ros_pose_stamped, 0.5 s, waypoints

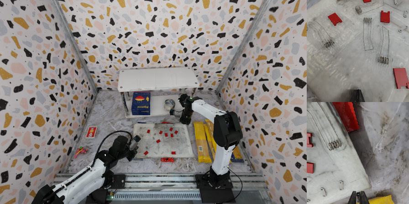R 357 -176 76, 6 1 -100, 92 -40 5, 5. L 180 148 59, 48 -54 -69, -75 -66 0, 0. Camera -127 57 864, 65 -2 -76, -1 -100 1
right_pose: {position: {x: 0.3573, y: -0.1763, z: 0.0759}, orientation: {x: 0.835, y: 0.550, z: 0.031, w: 0.012}}
right_gripper: {position: 0.0054}
left_pose: {position: {x: 0.1796, y: 0.1480, z: 0.0590}, orientation: {x: 0.838, y: -0.379, z: 0.357, w: 0.163}}
left_gripper: {position: 0.0000}

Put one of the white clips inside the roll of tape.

right_pose: {position: {x: 0.3594, y: -0.1737, z: 0.0843}, orientation: {x: 0.834, y: 0.548, z: 0.055, w: 0.015}}
right_gripper: {position: 0.0015}
left_pose: {position: {x: 0.1786, y: 0.1490, z: 0.0563}, orientation: {x: 0.840, y: -0.379, z: 0.354, w: 0.161}}
